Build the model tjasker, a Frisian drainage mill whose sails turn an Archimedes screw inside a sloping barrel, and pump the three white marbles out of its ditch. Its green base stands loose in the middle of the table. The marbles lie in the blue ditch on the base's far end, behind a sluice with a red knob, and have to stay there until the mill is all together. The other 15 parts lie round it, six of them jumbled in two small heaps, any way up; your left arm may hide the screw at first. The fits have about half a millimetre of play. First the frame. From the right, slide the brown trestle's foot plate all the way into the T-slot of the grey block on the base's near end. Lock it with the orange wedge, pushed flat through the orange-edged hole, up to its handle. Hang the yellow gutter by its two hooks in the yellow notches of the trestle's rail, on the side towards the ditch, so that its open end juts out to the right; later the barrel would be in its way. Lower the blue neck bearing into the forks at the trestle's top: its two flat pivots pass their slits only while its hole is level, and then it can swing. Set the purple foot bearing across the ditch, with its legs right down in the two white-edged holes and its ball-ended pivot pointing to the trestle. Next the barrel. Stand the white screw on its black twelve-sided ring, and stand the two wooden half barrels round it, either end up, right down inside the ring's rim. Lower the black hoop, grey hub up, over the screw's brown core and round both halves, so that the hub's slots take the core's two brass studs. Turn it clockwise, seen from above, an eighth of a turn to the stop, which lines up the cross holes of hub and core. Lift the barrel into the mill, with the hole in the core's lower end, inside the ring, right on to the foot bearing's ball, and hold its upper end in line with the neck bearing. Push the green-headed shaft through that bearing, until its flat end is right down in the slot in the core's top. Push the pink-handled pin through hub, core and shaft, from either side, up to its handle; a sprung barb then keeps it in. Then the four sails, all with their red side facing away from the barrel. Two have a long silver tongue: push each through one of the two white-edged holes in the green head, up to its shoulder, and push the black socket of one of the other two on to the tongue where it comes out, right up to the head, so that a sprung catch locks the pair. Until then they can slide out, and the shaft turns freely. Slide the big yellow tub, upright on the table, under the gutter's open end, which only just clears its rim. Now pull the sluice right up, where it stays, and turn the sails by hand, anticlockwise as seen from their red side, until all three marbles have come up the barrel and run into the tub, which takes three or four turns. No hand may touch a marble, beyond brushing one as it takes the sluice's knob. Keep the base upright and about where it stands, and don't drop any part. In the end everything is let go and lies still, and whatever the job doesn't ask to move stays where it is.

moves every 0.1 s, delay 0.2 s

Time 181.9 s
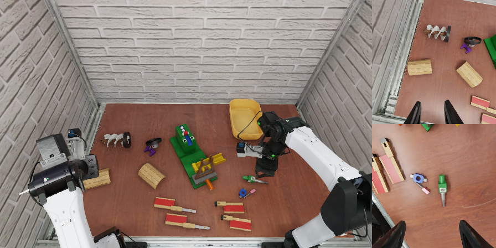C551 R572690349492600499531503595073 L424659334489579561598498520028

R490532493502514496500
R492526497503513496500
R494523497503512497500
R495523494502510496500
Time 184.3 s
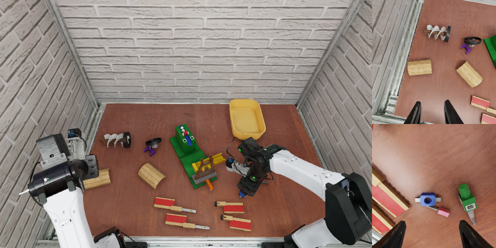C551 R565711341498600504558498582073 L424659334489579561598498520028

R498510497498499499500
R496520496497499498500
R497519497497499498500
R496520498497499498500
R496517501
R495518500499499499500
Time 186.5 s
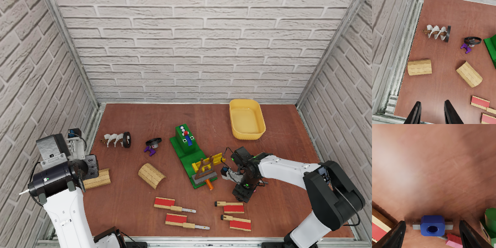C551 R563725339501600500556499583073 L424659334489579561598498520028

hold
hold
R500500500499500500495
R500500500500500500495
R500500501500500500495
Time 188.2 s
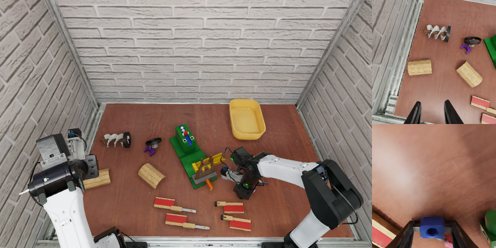C551 R563726339502600500556499583050 L424659334489579561598498520028

R501500499500500500495
R501500499500500500506
hold
hold
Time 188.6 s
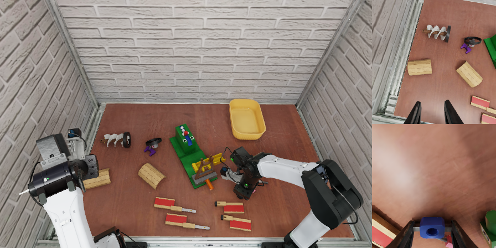C551 R562726339502600500556499583050 L424659334489579561598498520028

hold
R501494500
R500488500
R498478507503503503500
R494467516508505505500
R489465526514508509500
R486467532517510511500
R484471535518511513500
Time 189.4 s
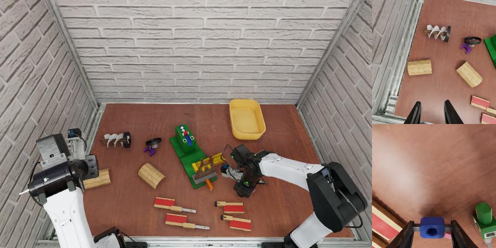C551 R561720341500600503557497582050 L424659334489579561598498520028

R482471541520512515500
R481466545522513517500
R481462547523513518500
R481457547524513519500
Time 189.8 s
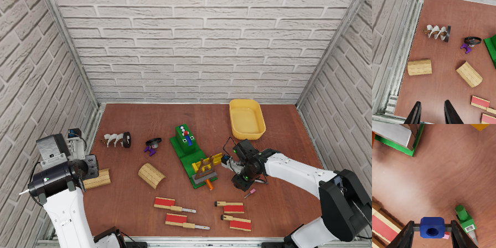C551 R558714348491598517565492576050 L424659334489579561598498520028

R482454546524512519500
R483449545524512520500
R484446544525512521500
R485441543525511522500
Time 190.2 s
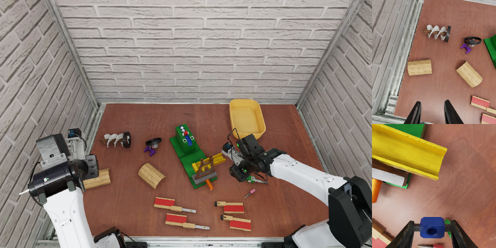C551 R554705357481591536574489566050 L424659334489579561598498520028

R486438541525511523500
R488435538525510523500
R489432536525510523500
R491428533525509524500
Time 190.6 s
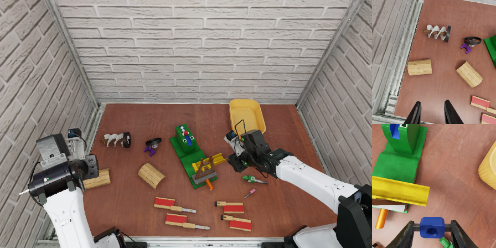C551 R550694365471579554582491557050 L424659334489579561598498520028

R493425531526509525500
R492424526527507524500
R490423520528505524500
R487433512530502520500
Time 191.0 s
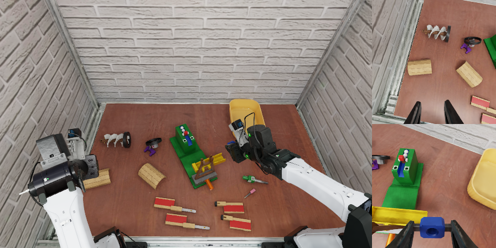C551 R548680372464563569587497549050 L424659334489579561598498520028

R486442504532501516500
R484451496533500513500
R484452491535501511500
R489448486537502512500
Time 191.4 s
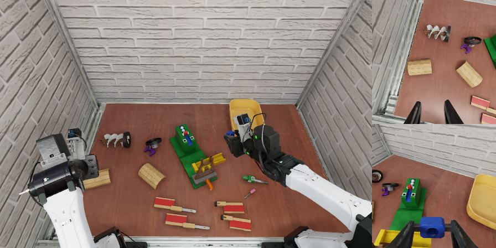C551 R545668373457542580588500547050 L424659334489579561598498520028

R494444482539503512500
R501441476539505515500
R506438471539506517500
R513440465537507519500
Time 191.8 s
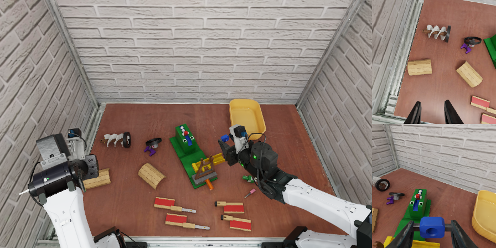C551 R539666367453521586587493549050 L424659334489579561598498520028

R519442461535507521500
R521447470529507519500
R509464483518506516500
R496481493508506513500
